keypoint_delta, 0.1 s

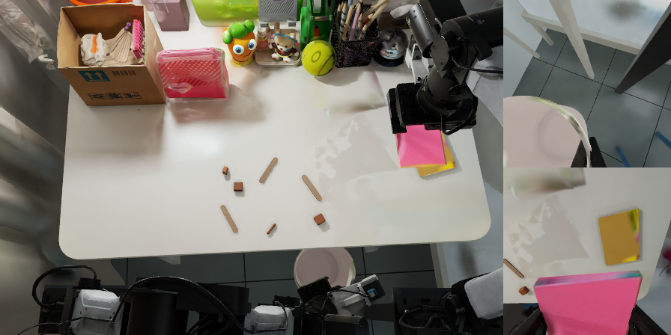R 232 700 285, 0 100 -1, 100 0 5, 70. L 129 931 38, 48 79 38, 45 15 -88, 4. Camera 851, -5 95 30, 100 5 0

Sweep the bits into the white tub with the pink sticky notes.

R500500500515500501485500499 L499505502492500511496500503
